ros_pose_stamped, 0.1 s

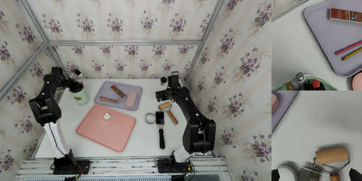R 404 -267 186, 55 14 -82, 25 -97 1, 84. L 529 346 157, 47 -52 -72, -68 -73 9, 5. Camera -138 -63 878, 65 -2 -76, -2 -100 1
right_pose: {position: {x: 0.4037, y: -0.2669, z: 0.1859}, orientation: {x: -0.947, y: -0.123, z: -0.295, w: 0.035}}
right_gripper: {position: 0.0842}
left_pose: {position: {x: 0.5292, y: 0.3457, z: 0.1566}, orientation: {x: 0.868, y: -0.323, z: 0.334, w: 0.174}}
left_gripper: {position: 0.0049}

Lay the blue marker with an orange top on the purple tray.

right_gripper: {position: 0.0846}
left_pose: {position: {x: 0.5381, y: 0.3443, z: 0.2147}, orientation: {x: 0.860, y: -0.299, z: 0.381, w: 0.162}}
left_gripper: {position: 0.0000}
